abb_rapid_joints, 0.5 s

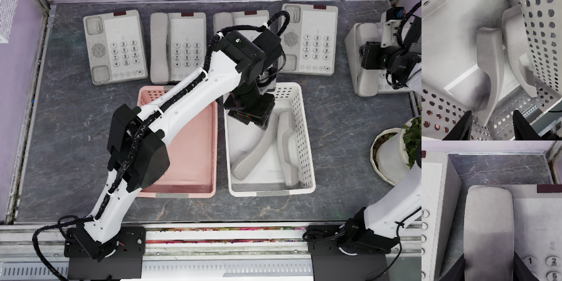R joints -16 114 73 -6 -13 -12, 507 -415 70, 71 2 -70, 1 -100 -2, 46. L joints -46 135 129 -82 22 -16, 277 -76 112, -25 -30 -92, -45 -80 39, 46. Camera 16 28 796, 30 1 -95, -1 -100 -1
T_ROB_R: MoveAbsJ [-16.3,114.2,73.4,-5.5,-13.4,-11.7], vmax, fine, tool0;
T_ROB_R: g_MoveTo 45.7;
T_ROB_L: MoveAbsJ [-46.4,134.7,129.0,-81.6,22.4,-16.0], vmax, fine, tool0;
T_ROB_L: g_MoveTo 46.5;

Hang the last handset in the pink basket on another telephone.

T_ROB_R: MoveAbsJ [-16.3,114.9,74.1,-5.5,-13.4,-11.7], vmax, fine, tool0;
T_ROB_R: g_MoveTo 0.6;
T_ROB_L: g_MoveTo 45.6;
